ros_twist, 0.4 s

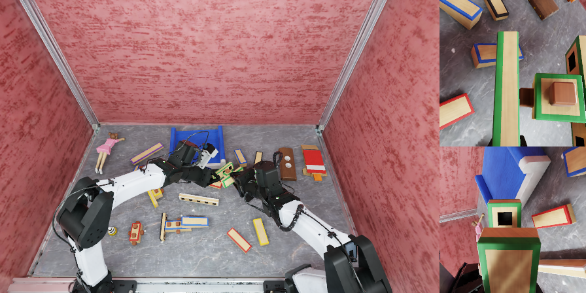R 335 -116 155, 64 57 -51, -41 -31 -86, 31. L 354 -48 125, 22 -73 -65, -63 -62 47, 15. Camera -126 -62 893, 64 0 -77, 0 -100 0

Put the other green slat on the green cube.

right_twist: {linear: {x: 0.000, y: 0.000, z: 0.000}, angular: {x: 0.01, y: -0.01, z: 0.00}}
right_gripper: {position: 0.000}
left_twist: {linear: {x: 0.004, y: 0.005, z: 0.004}, angular: {x: 0.05, y: 0.01, z: -0.05}}
left_gripper: {position: 0.000}
